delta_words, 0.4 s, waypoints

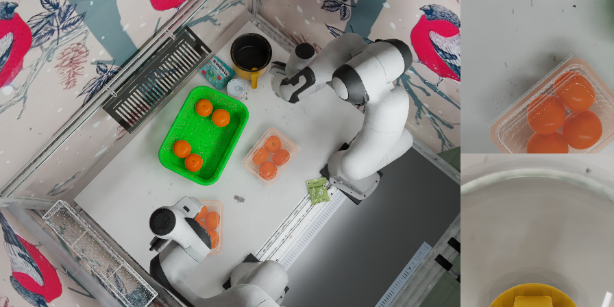R 273 1492 604, 0 100 1, 95 1 -31, 17. L -157 1218 -10, 3 100 -4, 68 1 74, 78. Camera 1523, 1 98 19, 100 -1 0

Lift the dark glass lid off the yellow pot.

R near 1 tipaway 0 close 8
